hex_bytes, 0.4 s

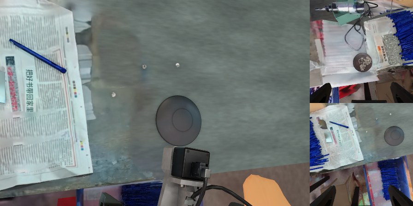R 163 423 -63, 4 90 43, 99 3 -15, 87. L -443 406 -7, 5 90 44, 99 0 -11, 92. Camera 715, 39 91 14, 92 -40 0

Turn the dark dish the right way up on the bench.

8A99B39FC8167F27DA20D800800800800800800000
